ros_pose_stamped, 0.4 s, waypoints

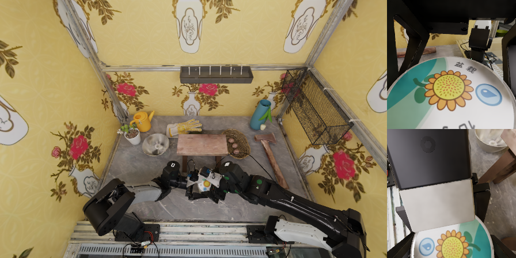R 164 -17 187, 26 67 -69, 94 -35 1, 80. L 166 -15 141, -14 -97 -18, -99 15 -2, 73. Camera -95 25 890, 63 3 -77, 1 -100 -2
right_pose: {position: {x: 0.1645, y: -0.0168, z: 0.1872}, orientation: {x: -0.756, y: -0.525, z: -0.326, w: 0.219}}
right_gripper: {position: 0.0802}
left_pose: {position: {x: 0.1663, y: -0.0151, z: 0.1415}, orientation: {x: 0.495, y: -0.587, z: 0.425, w: 0.479}}
left_gripper: {position: 0.0729}

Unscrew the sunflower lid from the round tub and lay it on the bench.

right_pose: {position: {x: 0.1412, y: -0.0241, z: 0.1891}, orientation: {x: -0.553, y: -0.731, z: -0.241, w: 0.320}}
right_gripper: {position: 0.0693}
left_pose: {position: {x: 0.1626, y: -0.0143, z: 0.1383}, orientation: {x: 0.498, y: -0.588, z: 0.413, w: 0.485}}
left_gripper: {position: 0.0622}
